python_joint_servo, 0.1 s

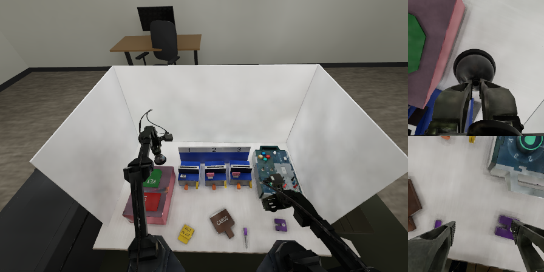R joints 9 -36 58 0 47 -1, 219 -248 201, 34 6 -94, 19 -98 0, 66. L joints 9 46 -37 -1 81 77, 545 374 149, -2 0 -100, 93 36 -2, 8. Camera -123 36 1010, 69 4 -72, 3 -100 -3
right.servo_j([0.159, -0.628, 1.018, 0.003, 0.815, -0.025])
right.gripper.move(0.066)
left.servo_j([0.153, 0.810, -0.643, -0.018, 1.419, 1.347])
left.gripper.move(0.008)

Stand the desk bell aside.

left.servo_j([0.139, 0.869, -0.626, -0.023, 1.322, 1.344])
left.gripper.move(0.000)
